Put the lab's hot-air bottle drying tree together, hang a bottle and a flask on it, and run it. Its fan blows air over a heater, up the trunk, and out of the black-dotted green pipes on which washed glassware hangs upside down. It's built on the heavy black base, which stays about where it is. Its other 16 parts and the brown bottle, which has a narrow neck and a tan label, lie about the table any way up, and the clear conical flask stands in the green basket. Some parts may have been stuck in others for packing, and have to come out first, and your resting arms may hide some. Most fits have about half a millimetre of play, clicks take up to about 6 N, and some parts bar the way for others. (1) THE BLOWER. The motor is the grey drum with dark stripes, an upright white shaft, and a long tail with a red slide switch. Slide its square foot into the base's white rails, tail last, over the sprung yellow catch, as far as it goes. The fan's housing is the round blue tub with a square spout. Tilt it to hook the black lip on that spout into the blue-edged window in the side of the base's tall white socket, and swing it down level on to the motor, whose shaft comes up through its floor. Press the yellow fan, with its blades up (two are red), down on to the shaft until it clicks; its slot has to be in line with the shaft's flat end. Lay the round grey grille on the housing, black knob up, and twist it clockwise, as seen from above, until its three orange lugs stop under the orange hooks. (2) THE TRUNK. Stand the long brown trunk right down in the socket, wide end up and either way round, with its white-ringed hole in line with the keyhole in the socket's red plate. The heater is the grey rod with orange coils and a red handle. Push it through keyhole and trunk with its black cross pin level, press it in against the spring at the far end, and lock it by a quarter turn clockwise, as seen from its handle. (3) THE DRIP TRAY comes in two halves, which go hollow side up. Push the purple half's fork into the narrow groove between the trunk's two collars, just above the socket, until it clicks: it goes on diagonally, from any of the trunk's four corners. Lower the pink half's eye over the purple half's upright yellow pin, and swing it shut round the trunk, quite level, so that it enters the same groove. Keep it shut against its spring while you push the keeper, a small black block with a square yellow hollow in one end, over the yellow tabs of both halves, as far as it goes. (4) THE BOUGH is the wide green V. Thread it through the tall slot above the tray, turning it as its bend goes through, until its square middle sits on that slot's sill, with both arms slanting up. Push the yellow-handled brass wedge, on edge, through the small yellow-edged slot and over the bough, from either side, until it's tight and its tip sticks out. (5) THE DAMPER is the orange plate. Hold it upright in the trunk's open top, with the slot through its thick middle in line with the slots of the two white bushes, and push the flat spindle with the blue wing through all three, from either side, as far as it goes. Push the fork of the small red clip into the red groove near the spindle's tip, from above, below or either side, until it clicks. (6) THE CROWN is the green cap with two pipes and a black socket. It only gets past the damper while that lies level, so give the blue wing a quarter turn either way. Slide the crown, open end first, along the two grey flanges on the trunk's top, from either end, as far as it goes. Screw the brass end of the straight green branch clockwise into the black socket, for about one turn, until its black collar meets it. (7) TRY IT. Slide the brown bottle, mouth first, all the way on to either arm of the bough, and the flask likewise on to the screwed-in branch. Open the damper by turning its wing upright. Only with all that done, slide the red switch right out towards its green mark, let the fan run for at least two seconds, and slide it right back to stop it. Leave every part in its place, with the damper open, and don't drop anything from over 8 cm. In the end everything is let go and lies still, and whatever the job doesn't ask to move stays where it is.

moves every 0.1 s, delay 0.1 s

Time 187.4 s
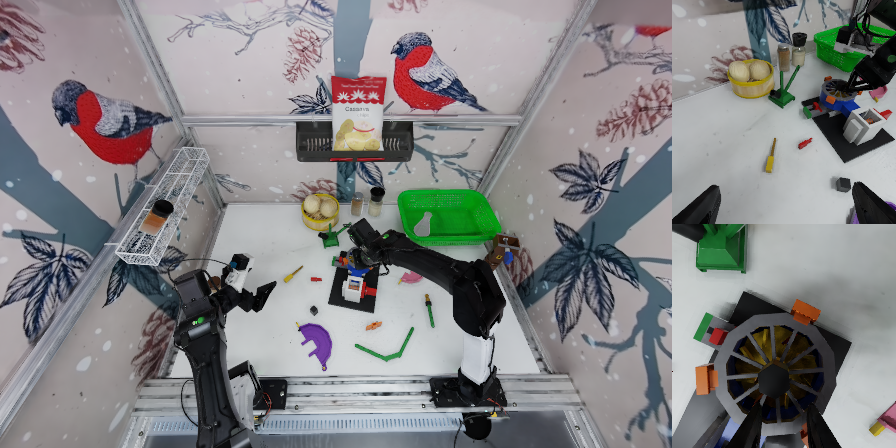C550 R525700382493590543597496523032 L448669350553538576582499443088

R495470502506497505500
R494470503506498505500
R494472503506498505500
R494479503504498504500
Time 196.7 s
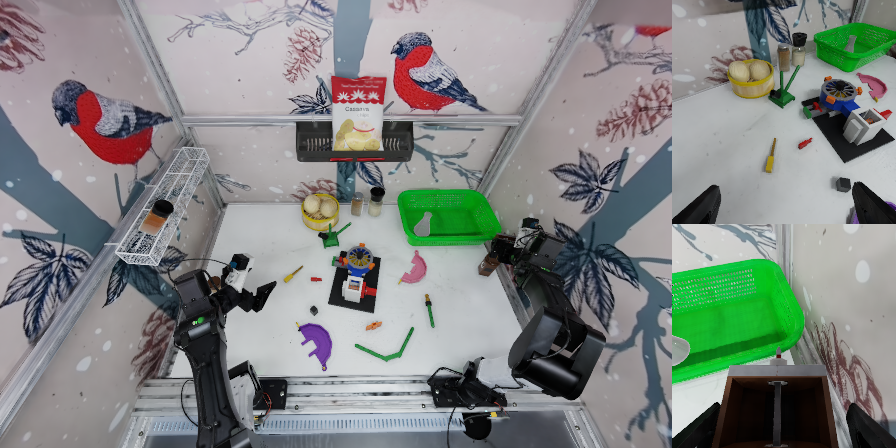C550 R641679384523554581596500472087 L448669350553538576582499443088

hold
hold
hold
hold
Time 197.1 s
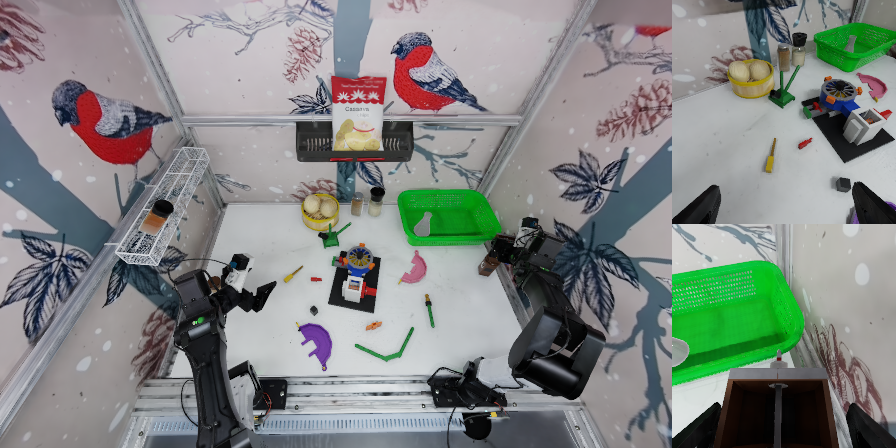C550 R641679384524554581596499472087 L448669350553538576582499443088

hold
hold
hold
hold
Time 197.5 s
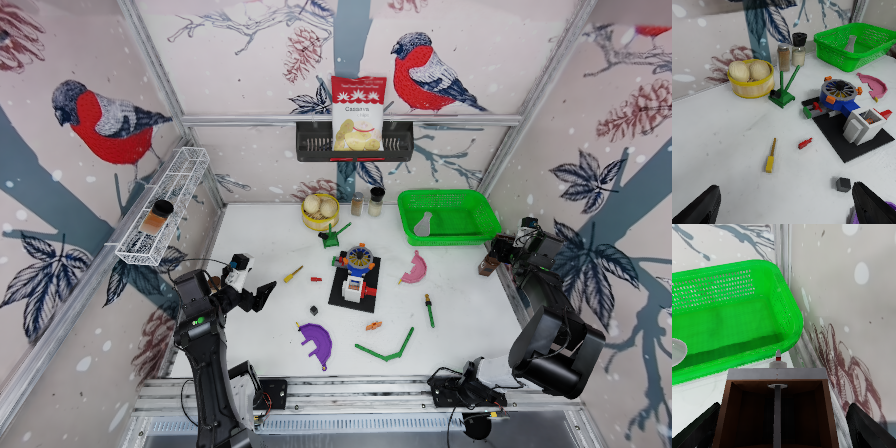C550 R641679384525554581596499471087 L448669350553538576582499443088

R500500500500500500460
R500500500500500500460
R500500500500500500460
R500500500500500500460
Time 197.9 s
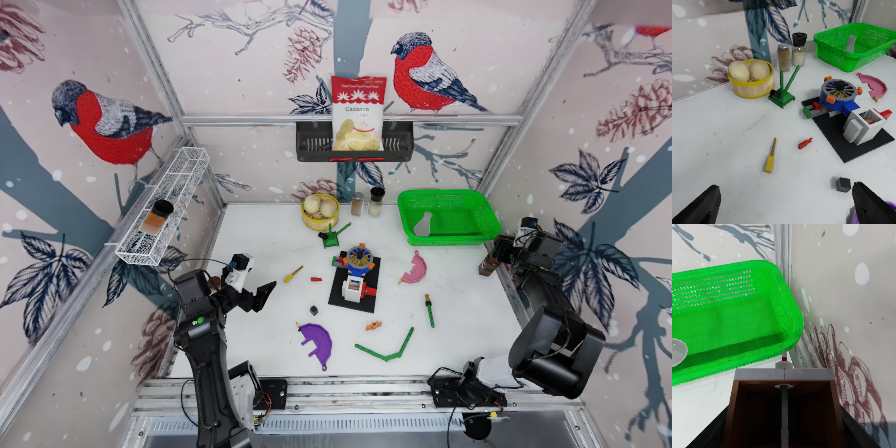C550 R641679384525554581596499472066 L448669350553538576582499443088

R500500500500500500460
R500500500500500500460
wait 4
R496487498 L500498502494497496500
R493474497 L500496504487494492500
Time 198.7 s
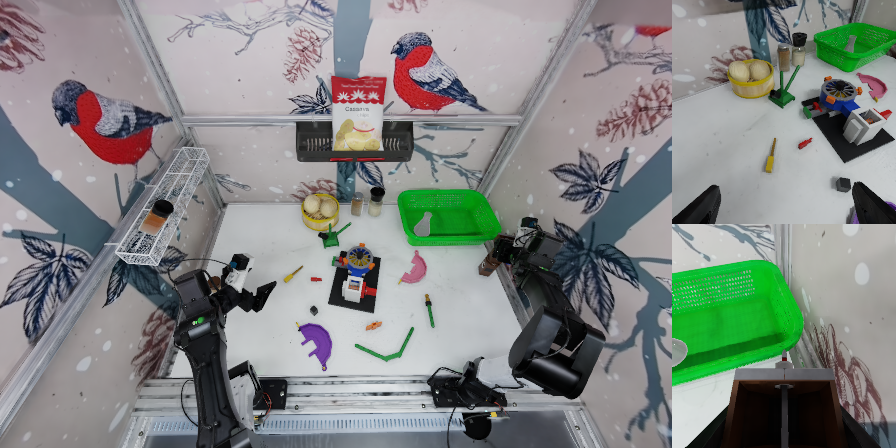C550 R641679384525555580596499471066 L448669350553539575583496444088

R481466493500499500490 L500497506482492490495
R471459490 L500498506480490489495
R472457490505498499490 L499502504483491490500
R469456490507498498490 L499504502483491491500
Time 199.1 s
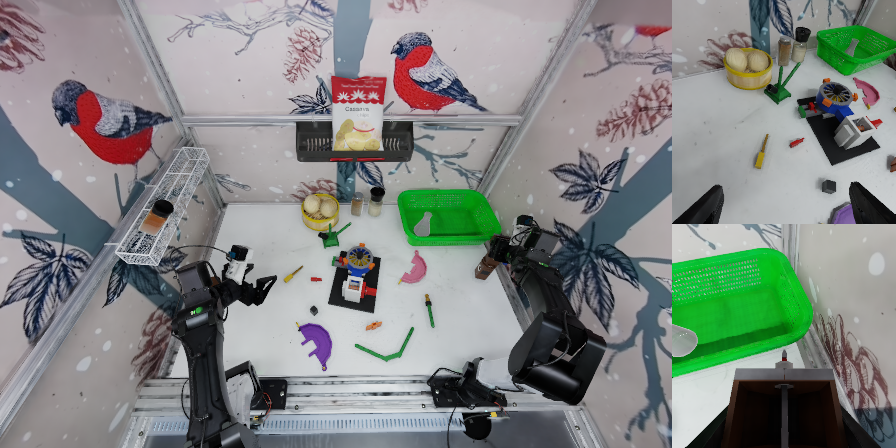C550 R633676382521560577597499474066 L449668352553545572584480450084

R469459490508499498490 L498504503483491491500
R464463489507499498490 L499501503484491491500
R461465488507499499490 L499501504484491491494
R462469486506500499490 L500502503483491491494
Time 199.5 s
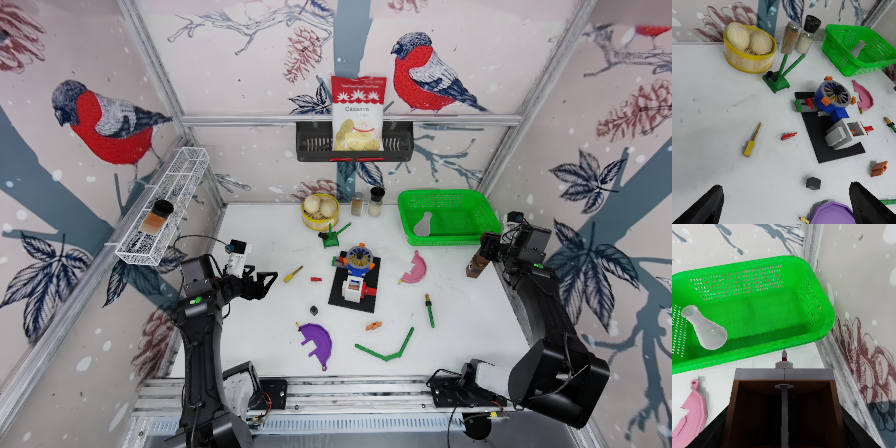C550 R619668379518558580598499479066 L449669353553552567585464462080

R465473486506501499490 L500502503483491491500
R465475485505501499490 L500501503483491491500
R466475485505501499490 L500502503483491491500
R468475485505502500490 L500502503484491491500
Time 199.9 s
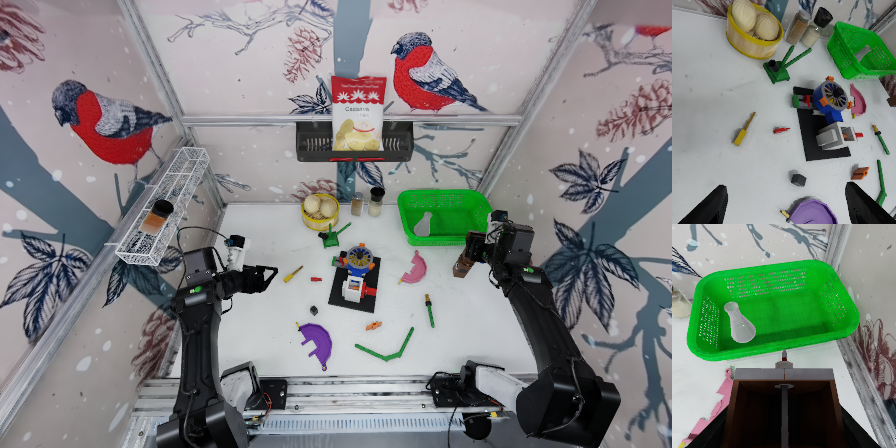C550 R606665376514558580599499483066 L450670355553557563584452473079

R468473485506503500490 L500502502484491491494
R469470486507503500490 L500502502483491491494
R470466487508503500490 L500501502483492491500
R471463487509504501490 L501501502483492491500
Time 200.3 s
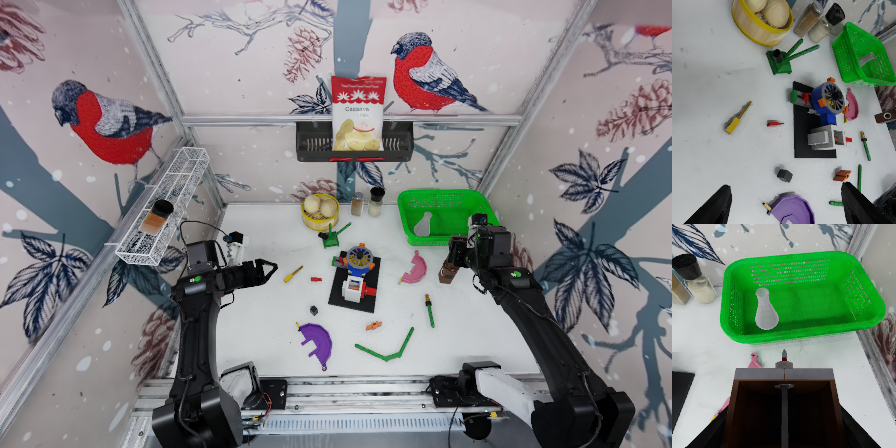C550 R590664371510560579599497489066 L450670356554562557580441489073

R471462487510505501490 L501502501483492491500
R472464487509505501490 L502502501483492491500
R473467487509506502490 L502502501483492491495
R475469488508506502490 L502502501483492491495
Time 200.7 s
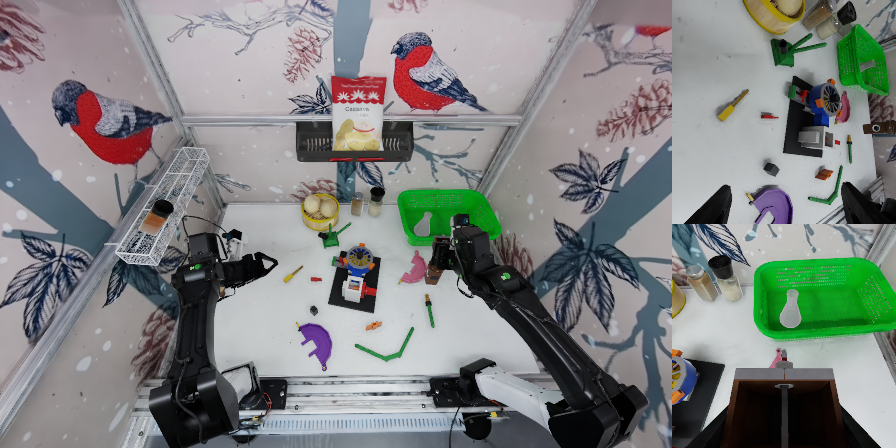C550 R576658367507558581600497493066 L451671358556565551574433504070

R475472490507507502490 L502502501483492491500
R474475491506507501490 L502502501482492491500
R473476490506507502490 L502502501482492491500
R474476490507507502490 L502502501483493491500
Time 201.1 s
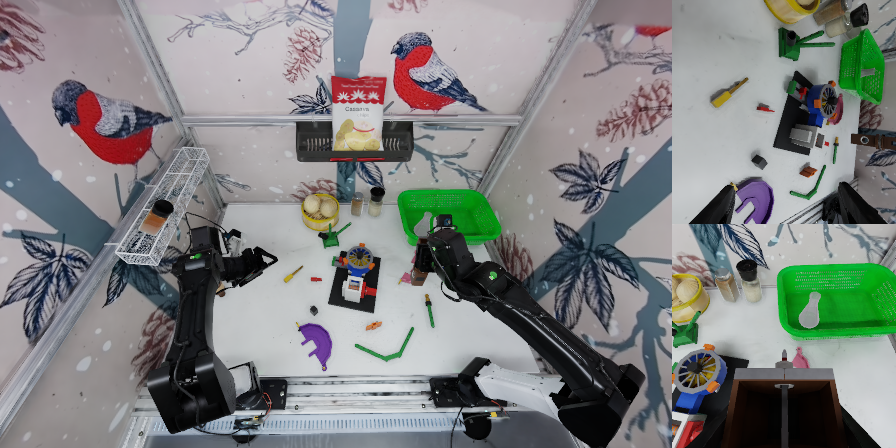C550 R561655363505558581600497496066 L451671359558568545567429520069

R475477490507507502490 L503502500483493490500
R475477491507507502490 L504501500482493490500
R476478491506507502490 L505500499482493489500
R475478491506507502490 L505499499482493489500
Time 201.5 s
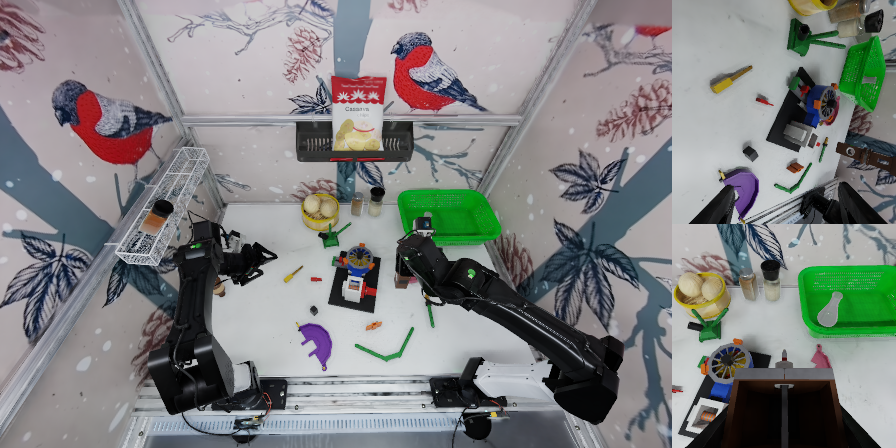C550 R547652360503558582600498498066 L451672361561569538560428536069

R475478491506506502490 L506500499482493488500
R476479491506506501490 L506500499482493488500
R476480492506506501490 L506500499482493488500
R475480492506506500490 L506499499482493488500
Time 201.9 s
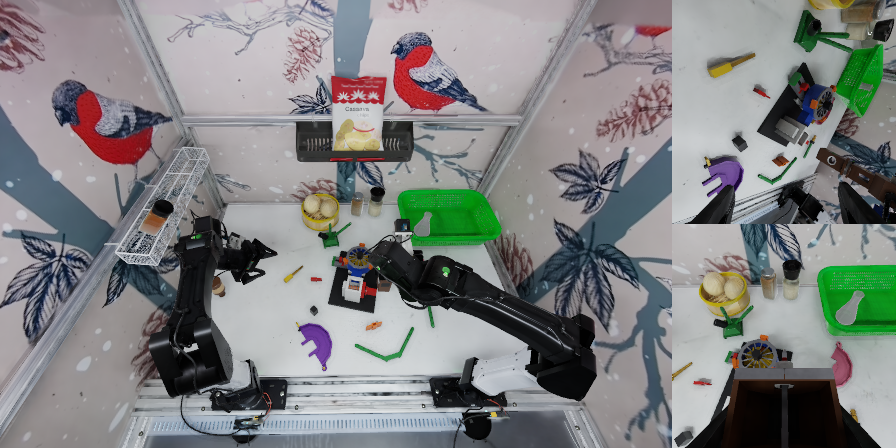C550 R535650356501558582600499500066 L451673362564569533552429548069

R475481493507506500490 L506499499482493488500
R475483494507505500490 L506499499482493488500
R475485496507505500490 L506499499481493488500
R475485498506505499490 L506498498482493488500
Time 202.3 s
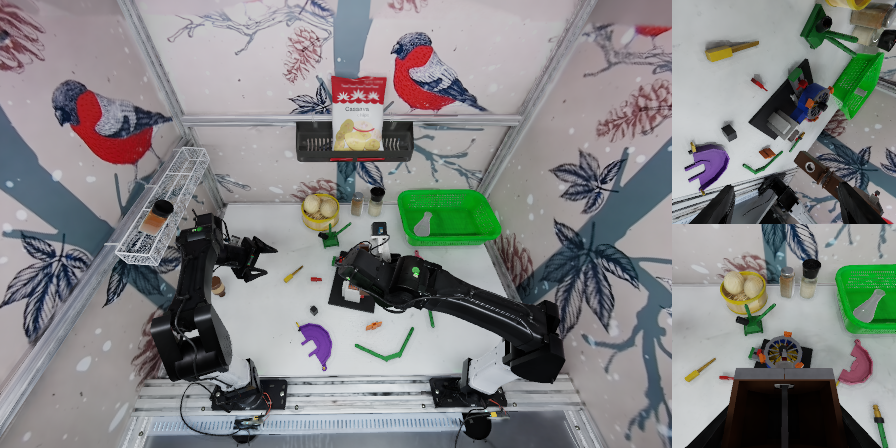C550 R521649353499558582600500501066 L452673363568567528542433561069

R474488502506504499490 L506498499480492488500
R473492505507504499490 L507499498479492487500
R483493506507504498490 L506499498481493488500
R482496510507503498490 L506499498480493487500
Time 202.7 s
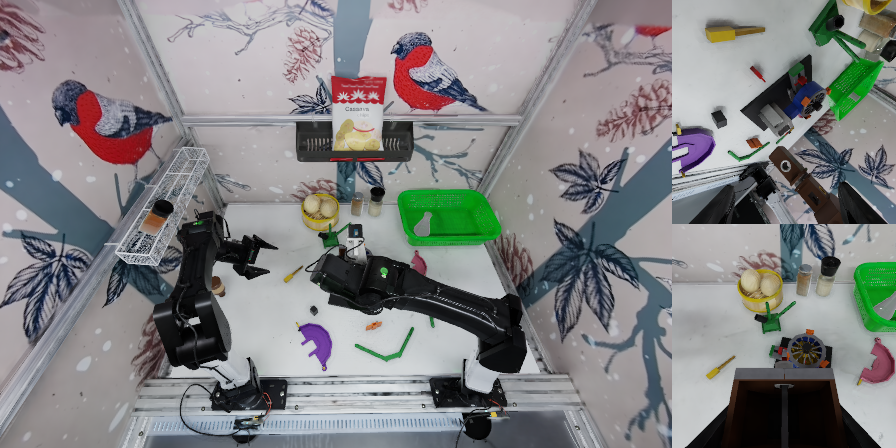C550 R507651353498558581600501502066 L453673365573565522531440573069

R479496512507503499490 L506498498479492487500
R482494512507503500490 L506497498481493488500
R477496514507502500490 L506498498480492487500
R475498514507501500490 L506497498478492486500
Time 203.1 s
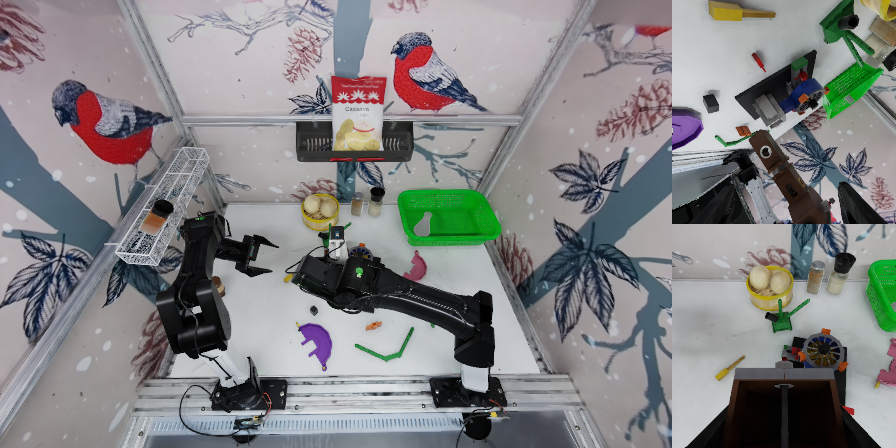C550 R498656355498558581600500502066 L454674366577561518522449583069

R478495513508501500490 L505497498480492487500
R478500515507501500490 L507498498478491487500
R478503516507500499490 L508498497475490486500
R479506518507500500490 L513499497472490484500
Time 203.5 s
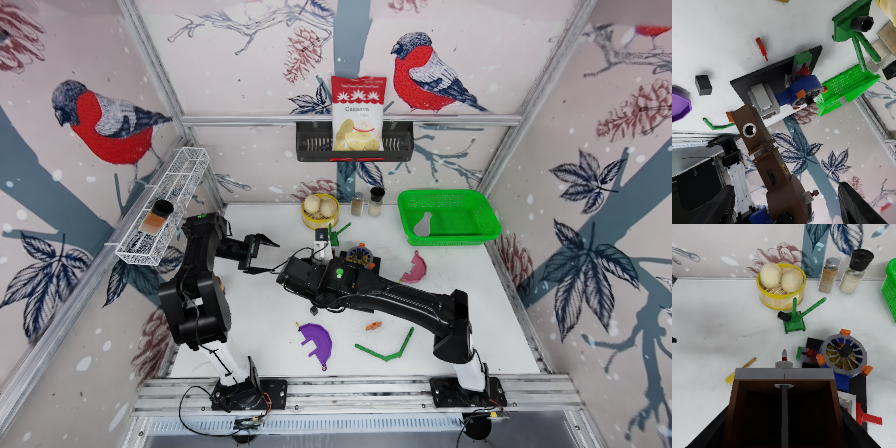C550 R488662359496557582600500504066 L455674368582555514509463593069

R482509520507500500490 L518500497470490483500
R492501516506501500490 L526501492472492485500
R498494512506501500490 L531501488475494487500
R504490509505502500490 L531502486478495490500
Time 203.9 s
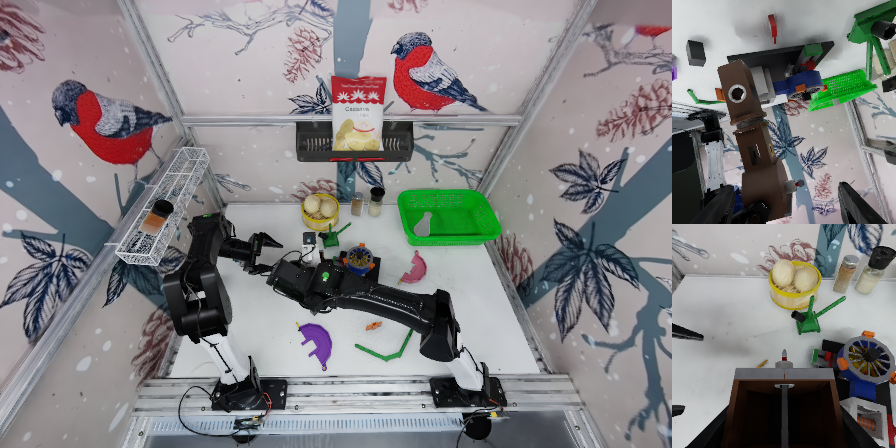C550 R482666361494556583600501506066 L462676367587548507501484599069

R506489508505502499490 L520500490485495493500
R507490507504502499490 L515496492489496495500
R508490507504502499490 L514494493492497495500
R508491506504502499490 L515495491492498496500
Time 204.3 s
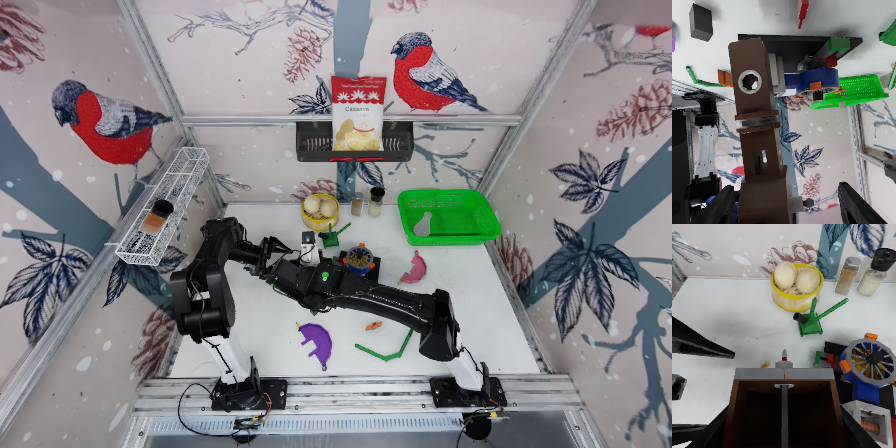C550 R482666362494555583600501506066 L467677366589546505498492600069

R507491505504502499490 L515496490492498496500
R506491502503502499490 L513495491493498496500
R504490501503501500490 L511495492493498496500
R503491500 L511496492493498497500
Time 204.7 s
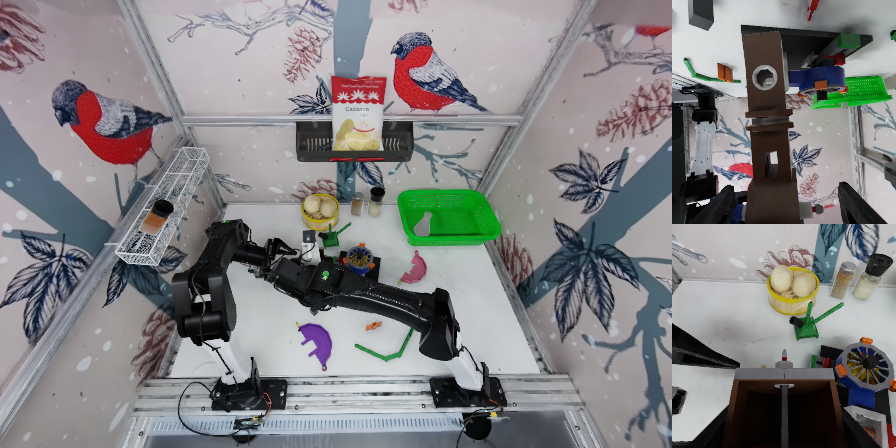C550 R483665363497553584600498505066 L470678365589545504497496600069

R502493499 L511496491493498497500
R502494499 L509496491494499497500
R501494499 L506494493495499497500
R501495499 L504495494496499497500
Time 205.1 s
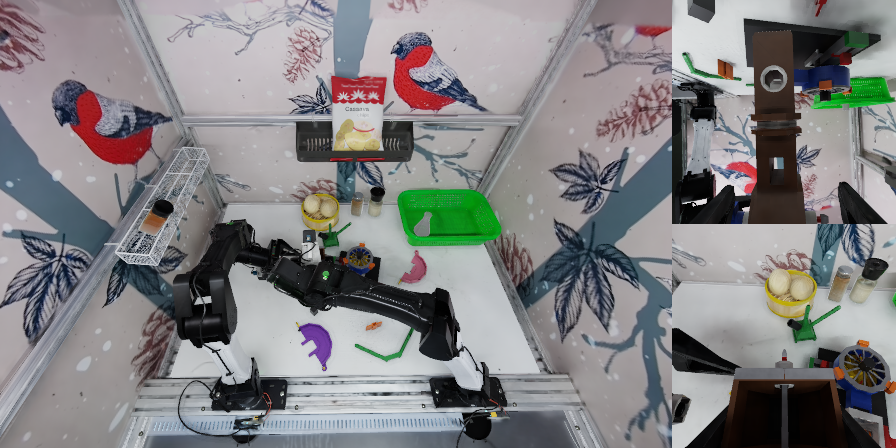C550 R484664363497553585600498505066 L472678364589544504497498600069

R501497499 L503495493496499497500
L503495493496499498500
L503495492496499498500
L503495493496499498500
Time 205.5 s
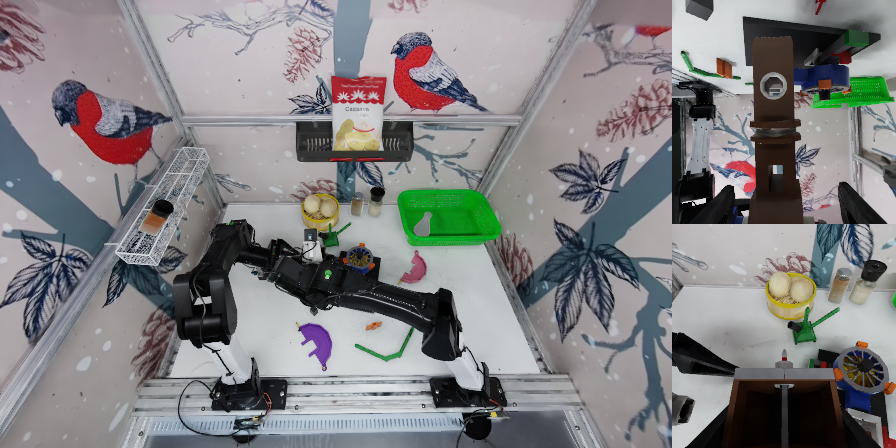C550 R484663363496552585600499505066 L472678364590544504496498600069

L502496494497500498500
L501498496497500499500
L501500497
hold
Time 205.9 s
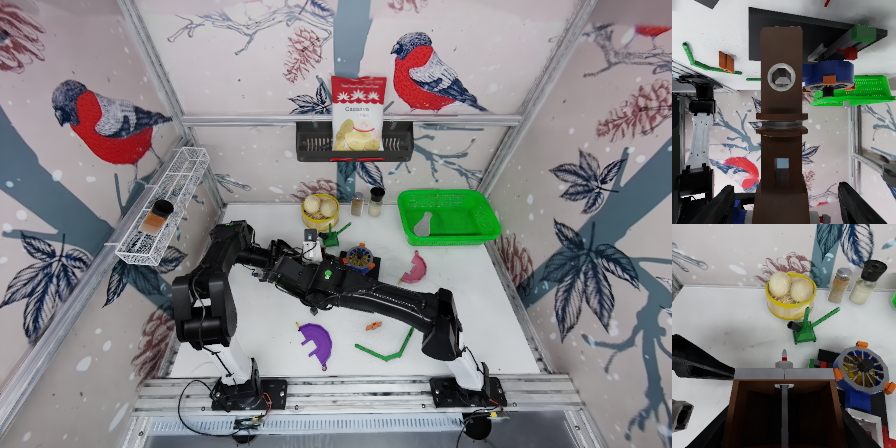C550 R484663363496552585600499505066 L472677362590543504496501600069

hold
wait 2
L504502500
L509504500
L513506501502499501500
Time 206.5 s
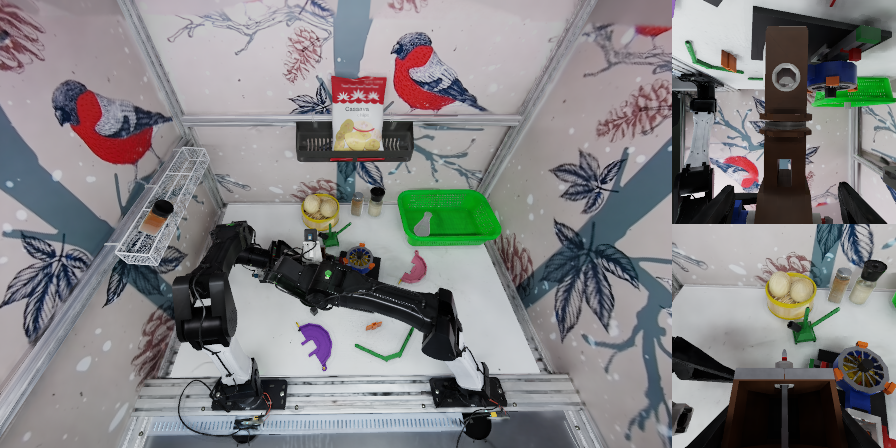C550 R484663363496552585600499505066 L474677361590543502496504600069

L514505504504498501500
L512504507505497501500
L511503510505497501500
L509504511504498501500
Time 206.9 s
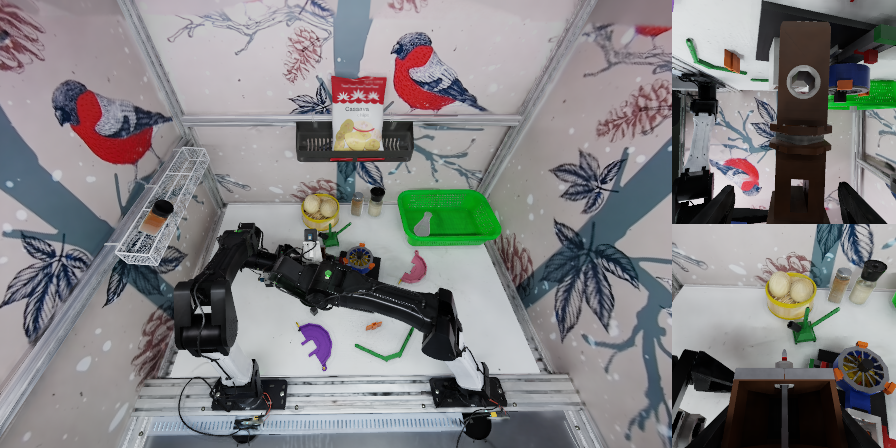C550 R484663363496552585600499505066 L479679360590543503495503600069

L509503511504498501500
L505502510504498501500
L505503509505498501500
L505502509505499501500
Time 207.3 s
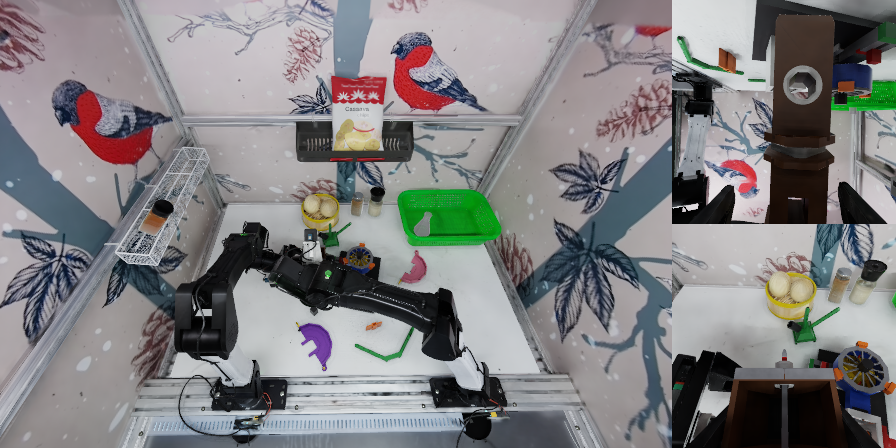C550 R484663363496552585600499505066 L481680360590543503494504600069

L507503509505499501500
L507503509504499501500
L503503508504499501500
L501501508505499502500
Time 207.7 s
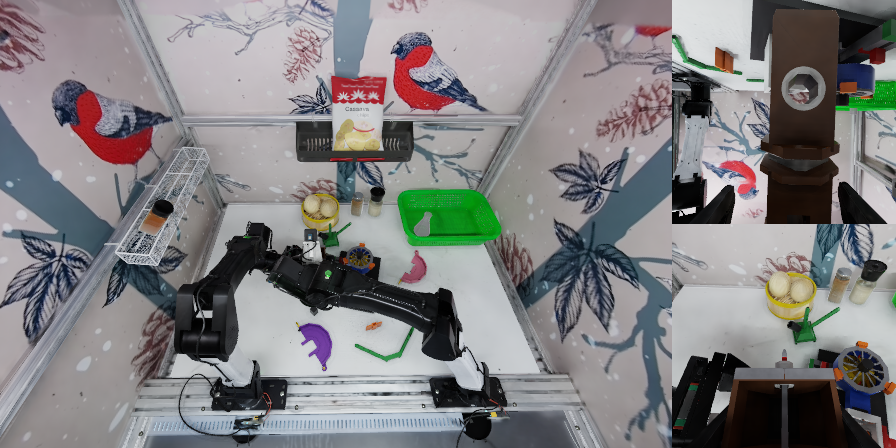C550 R484663363496552585600499505066 L484681361590543503495504600069

L499500508505499502500
L499500507505499502500
L499501506504499502500
L499501506504499502500
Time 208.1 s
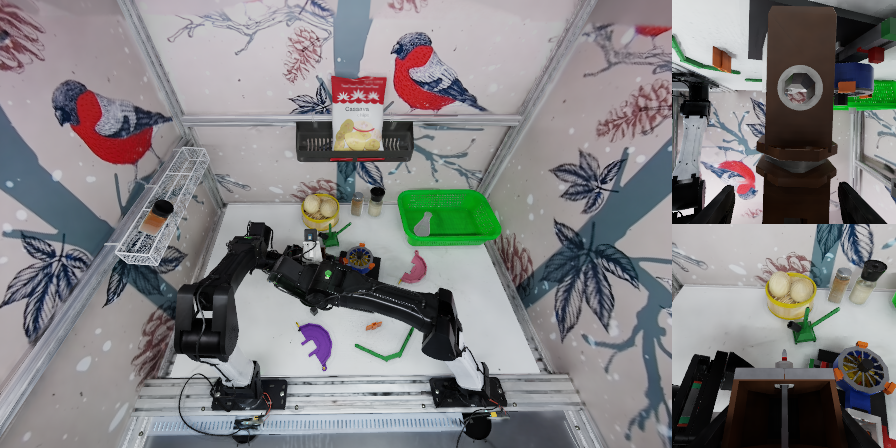C550 R484663363496552585600499505066 L484681361590543504494503600069

L499501505504500502500
L499501504503500501500
L499501503
hold
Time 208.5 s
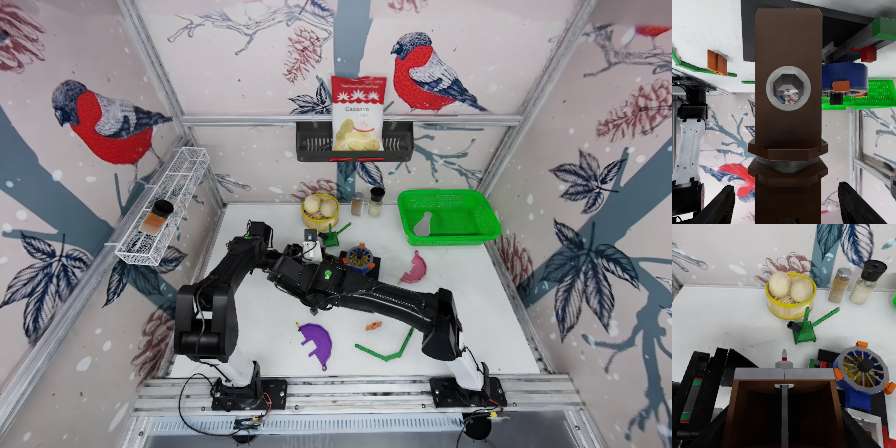C550 R484663363496552585600499505066 L484681362590543506494500600069

hold
hold
hold
L499500500500500500460
